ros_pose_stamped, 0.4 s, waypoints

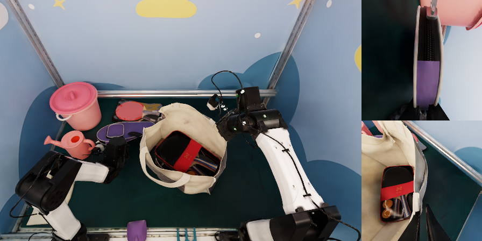R 334 -204 292, 53 37 -77, 67 -74 11, 12. L 418 214 85, 91 13 -40, 39 7 92, 10. Camera -120 -51 879, 63 -2 -77, -2 -100 1
right_pose: {position: {x: 0.3339, y: -0.2039, z: 0.2920}, orientation: {x: -0.870, y: -0.355, z: -0.334, w: 0.074}}
right_gripper: {position: 0.0120}
left_pose: {position: {x: 0.4179, y: 0.2140, z: 0.0849}, orientation: {x: 0.544, y: 0.635, z: 0.412, w: 0.363}}
left_gripper: {position: 0.0100}

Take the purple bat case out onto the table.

right_pose: {position: {x: 0.3418, y: -0.1988, z: 0.2918}, orientation: {x: -0.872, y: -0.338, z: -0.343, w: 0.084}}
right_gripper: {position: 0.0068}
left_pose: {position: {x: 0.4237, y: 0.2163, z: 0.0692}, orientation: {x: 0.541, y: 0.632, z: 0.408, w: 0.377}}
left_gripper: {position: 0.0000}
